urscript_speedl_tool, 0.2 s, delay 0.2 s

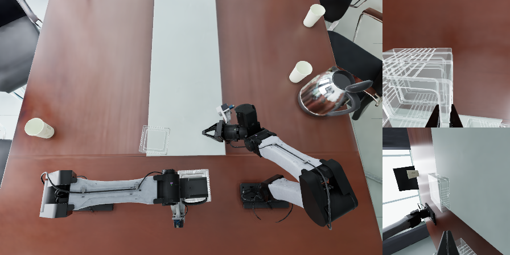R 65 781 225, -87 48 12, 47 88 -9, 1. L -30 782 12, 9 100 2, -100 9 -5, 12. Camera 874, 1 95 30, 100 -1 0

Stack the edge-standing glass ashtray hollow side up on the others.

speedl(in_tool([0.000, 0.000, 0.000, 0.00, 0.00, 0.00]), a=5) # right
rq_move(253) # right
speedl(in_tool([0.000, 0.000, 0.003, 0.00, 0.00, 0.00]), a=5) # left
rq_move(255) # left
